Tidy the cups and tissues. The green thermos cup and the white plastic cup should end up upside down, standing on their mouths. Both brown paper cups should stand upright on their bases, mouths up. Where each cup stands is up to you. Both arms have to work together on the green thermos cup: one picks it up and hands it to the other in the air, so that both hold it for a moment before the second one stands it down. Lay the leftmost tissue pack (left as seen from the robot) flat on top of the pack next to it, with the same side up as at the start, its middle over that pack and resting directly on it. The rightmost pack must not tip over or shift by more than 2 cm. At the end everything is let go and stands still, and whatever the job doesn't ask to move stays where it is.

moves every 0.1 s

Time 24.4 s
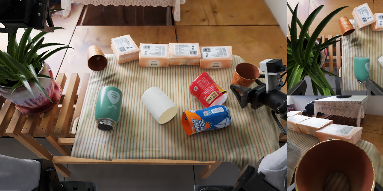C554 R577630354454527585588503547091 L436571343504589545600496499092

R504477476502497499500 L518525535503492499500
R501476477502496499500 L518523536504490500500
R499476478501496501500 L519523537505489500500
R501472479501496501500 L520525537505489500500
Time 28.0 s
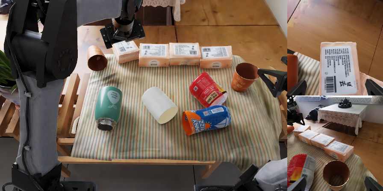C554 R582602345452525584587501550091 L477622398486584552593492537092

L503501506502499501500
L503501506
L503501505
L502501504
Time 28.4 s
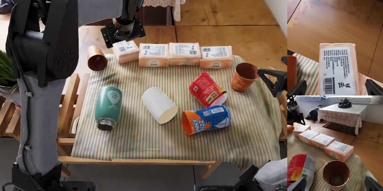C554 R582602345452525584587501550091 L478623399486584553592492537092

L502501503
L501500502
hold
hold
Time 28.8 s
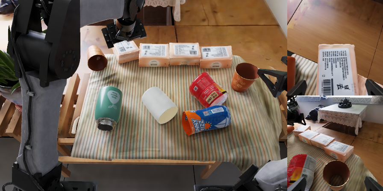C554 R582602345452525584587501550091 L478623399485583554592492538092

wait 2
L501505503
L502510507
L501514510
L499517510
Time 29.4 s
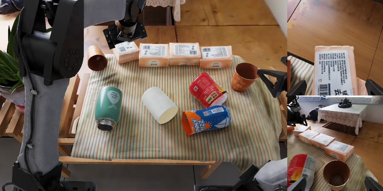C554 R582602345452525584587502549091 L479626401485583554592492538092

L497516509
L496514510
L495513511
L495512512
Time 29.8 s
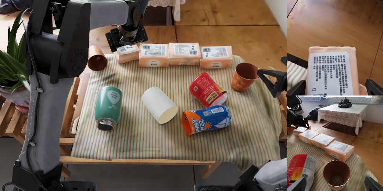C554 R582602345452525584587502549091 L480631403485583554592492538092

L495509509
L494509508
L494509507
L493508508
